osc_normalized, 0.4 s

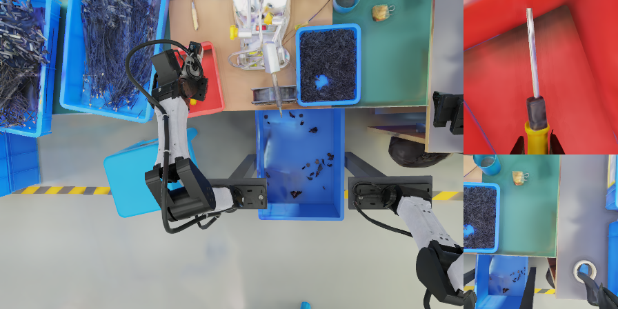R 270 -270 323, 47 0 -88, 2 -100 1, 92. L 351 318 34, 23 -5 -97, -28 -96 -2, 17. Camera 257 61 1032, -12 16 -98, -4 -99 -16

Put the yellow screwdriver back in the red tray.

[0.000, 0.000, 0.000, 0.000, 0.000, 0.000, -1.00, -0.003, 0.001, -0.003, -0.004, 0.004, 0.000, 0.38]
